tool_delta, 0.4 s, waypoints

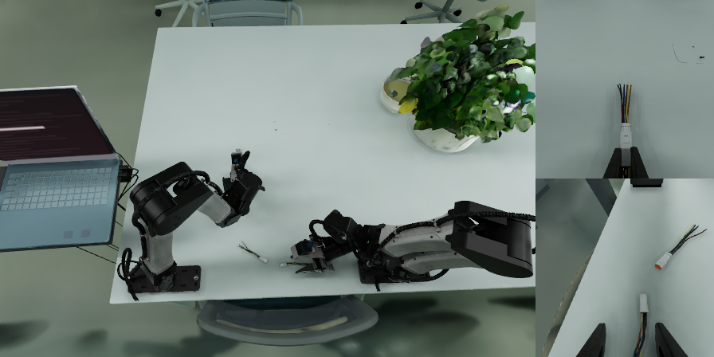R 87 821 155, -80 55 -26, -24 10 96, 41. L -93 827 468, -8 40 91, 100 -1 9, 8. Camera 858, 0 89 46, 100 0 0

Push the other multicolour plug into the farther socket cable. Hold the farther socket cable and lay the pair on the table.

R515513509492511492501 L491497510505501498492
